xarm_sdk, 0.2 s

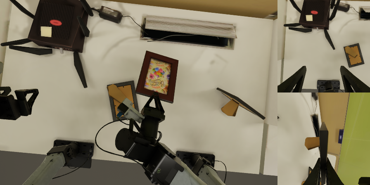R 301 -42 229, 91 -12 -39, 38 -11 92, 13. L 276 360 305, 46 0 -89, 2 -100 1, 79. Camera 298 25 707, 2 -2 -100, 10 -99 2
right.set_servo_cartesian([301.0, -41.9, 229.4, 113.2, -3.1, 80.9])
right.set_gripper_position(119)
left.set_servo_cartesian([275.5, 359.8, 305.2, 179.6, -27.2, 1.2])
left.set_gripper_position(730)

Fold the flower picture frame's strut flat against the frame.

right.set_servo_cartesian([265.1, 17.2, 211.7, 115.0, 2.1, 97.3])
right.set_gripper_position(0)
left.set_servo_cartesian([275.5, 359.6, 305.2, 179.5, -27.2, 1.2])
left.set_gripper_position(739)
